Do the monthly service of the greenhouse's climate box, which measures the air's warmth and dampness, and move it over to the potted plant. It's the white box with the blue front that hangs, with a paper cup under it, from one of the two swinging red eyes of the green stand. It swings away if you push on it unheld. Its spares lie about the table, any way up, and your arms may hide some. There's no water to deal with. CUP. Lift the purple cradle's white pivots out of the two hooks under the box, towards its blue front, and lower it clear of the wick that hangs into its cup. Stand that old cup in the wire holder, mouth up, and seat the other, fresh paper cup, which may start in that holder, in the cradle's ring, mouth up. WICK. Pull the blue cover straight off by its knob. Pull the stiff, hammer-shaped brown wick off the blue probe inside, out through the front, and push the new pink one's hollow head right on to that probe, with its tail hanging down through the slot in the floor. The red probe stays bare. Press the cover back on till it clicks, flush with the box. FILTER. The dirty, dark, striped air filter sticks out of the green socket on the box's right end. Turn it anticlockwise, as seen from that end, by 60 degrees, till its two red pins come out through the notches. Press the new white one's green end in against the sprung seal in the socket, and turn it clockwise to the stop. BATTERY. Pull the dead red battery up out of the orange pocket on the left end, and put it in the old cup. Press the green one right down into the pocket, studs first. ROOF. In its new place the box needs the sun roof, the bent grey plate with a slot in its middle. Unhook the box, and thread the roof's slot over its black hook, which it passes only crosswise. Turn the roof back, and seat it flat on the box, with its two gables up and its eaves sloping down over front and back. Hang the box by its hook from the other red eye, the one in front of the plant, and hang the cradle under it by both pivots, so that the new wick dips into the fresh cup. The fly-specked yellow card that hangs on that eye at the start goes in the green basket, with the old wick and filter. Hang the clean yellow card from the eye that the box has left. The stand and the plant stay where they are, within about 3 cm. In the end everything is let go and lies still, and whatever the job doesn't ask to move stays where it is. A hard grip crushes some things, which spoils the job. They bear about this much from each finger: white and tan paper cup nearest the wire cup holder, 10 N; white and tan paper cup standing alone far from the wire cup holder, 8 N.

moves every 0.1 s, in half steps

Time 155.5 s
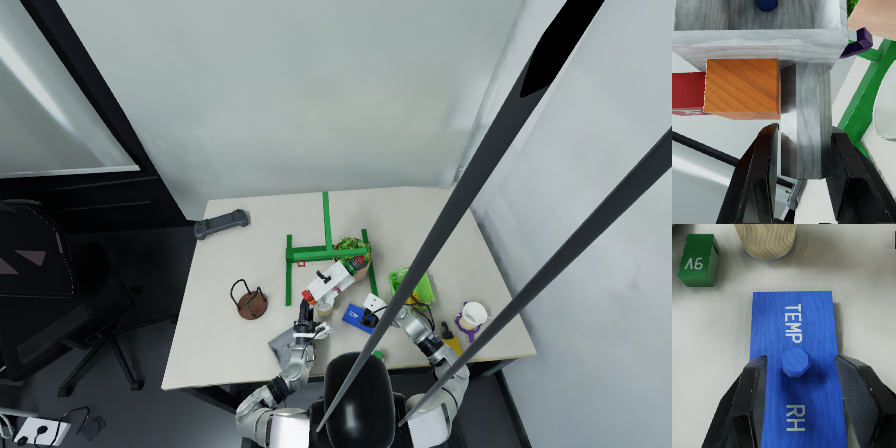C552 R517752347435569530542500591040e570715295 L479724349503481598537591516024e445726272

R487520501
R486518502
R487516501
R490510498
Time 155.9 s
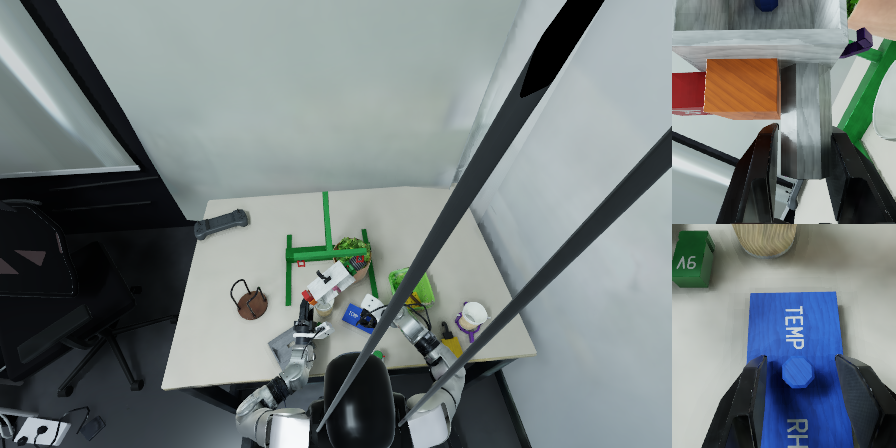C552 R516755347435569530542500591040e569716295 L479724349503481598537591516024e445726272

R494506497
R494504497499500499460
R494504497499500499460
R495504494499498499474
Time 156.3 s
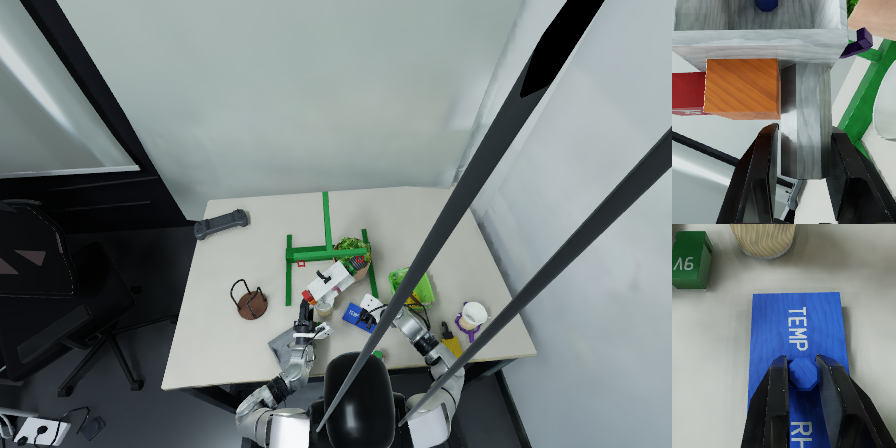C552 R515755348435570531542499591016e568716296 L479724349503481598537591516024e445726272

R497504494499498499485
R497504494500498500485
R499504496500500500485
R499504496
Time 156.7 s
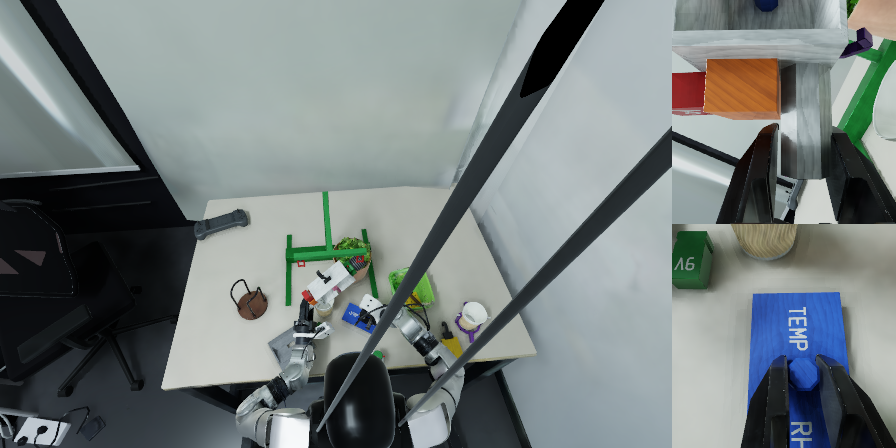C552 R515755348435570531542499591016e568716296 L479724349503481598537591516024e445726272

R500504497
R500504497
R500504497
hold
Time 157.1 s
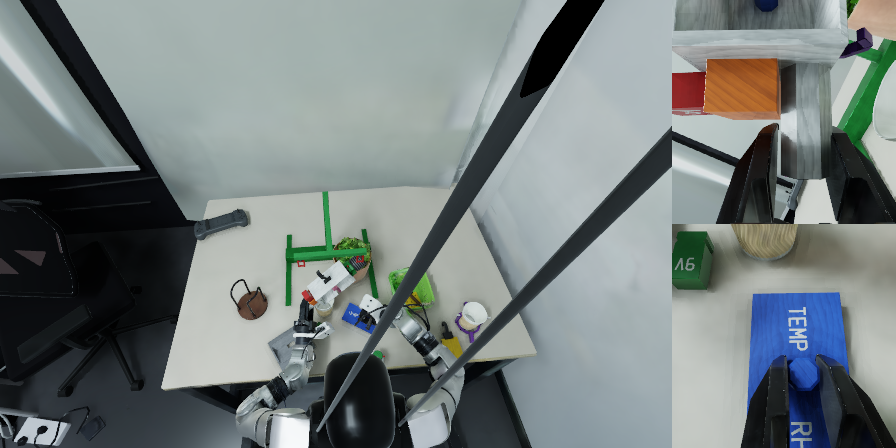C552 R515755348435569531542498591016e568716296 L479724349503481598537591516024e445726272

hold
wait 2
R506474495501500499490
R510444493
R512434495504500499490
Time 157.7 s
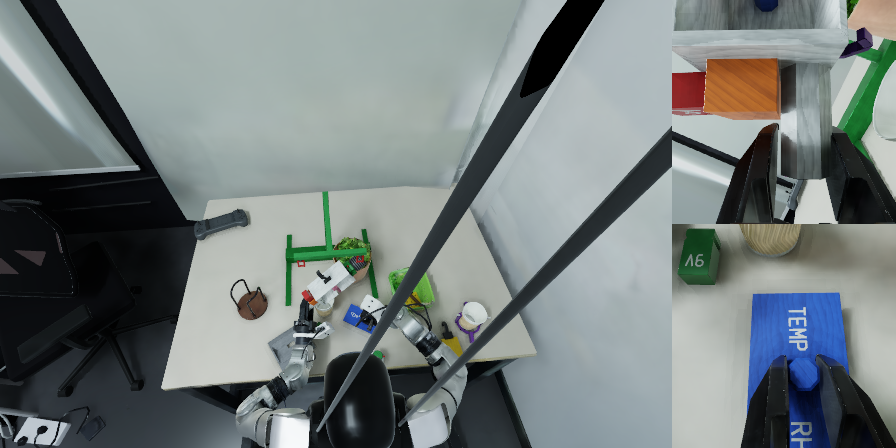C552 R516751346437571530542499591016e571715295 L479724349503481598537591516024e445726272

R525438486514496498490
R544450471523494495490
R559452463527494494490
R532458476523494498490
